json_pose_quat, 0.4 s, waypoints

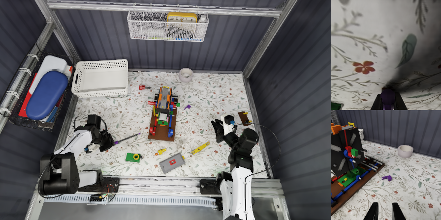R 270 -263 200, 84 48 -25, 49 -87 -1, 19. L 212 267 18, 12 -29 -95, 91 41 -1, 15. Camera -100 -15 981, 48 -1 -88, 2 -100 2
{"right": {"position": [0.270, -0.263, 0.200], "rotation": [0.159, -0.764, -0.197, -0.593], "gripper": 0.019}, "left": {"position": [0.212, 0.267, 0.018], "rotation": [0.132, 0.533, 0.831, -0.091], "gripper": 0.015}}

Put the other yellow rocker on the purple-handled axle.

{"right": {"rotation": [0.158, -0.765, -0.196, -0.593], "gripper": 0.017}, "left": {"position": [0.220, 0.267, 0.039], "rotation": [0.133, 0.537, 0.829, -0.088], "gripper": 0.000}}
